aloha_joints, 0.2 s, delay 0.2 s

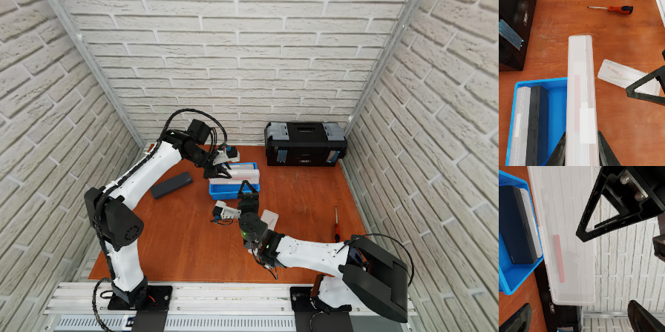R joints 61 82 35 41 52 -83, 299 -45 226, 99 15 -8, 9 -4 100, 86. L joints -25 114 114 -66 37 56, 373 18 233, 3 -68 -73, -100 -2 -2, 26. Camera -48 -57 800, 63 0 -78, 0 -100 1
[-0.439, 1.991, 1.989, -1.147, 0.644, 0.981, 0.28, 1.063, 1.432, 0.614, 0.720, 0.911, -1.444, 0.92]

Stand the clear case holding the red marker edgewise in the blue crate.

[-0.390, 2.131, 2.093, -1.101, 0.653, 0.994, 0.00, 1.027, 1.237, 0.757, 0.071, 0.762, -1.174, 0.93]
